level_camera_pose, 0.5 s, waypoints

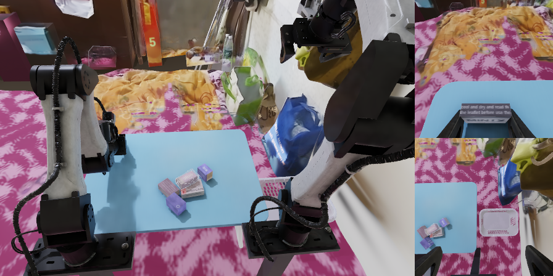R 234 239 559, -4 87 50, 100 -1 9, 94. L -309 621 669, -10 46 88, 99 1 11, 49. Camera 649, 3 67 74, 100 -4 0
R558560390496587550600499509094 L423655417490546588599501511049

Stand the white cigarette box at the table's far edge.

L423654416490544589599500511047
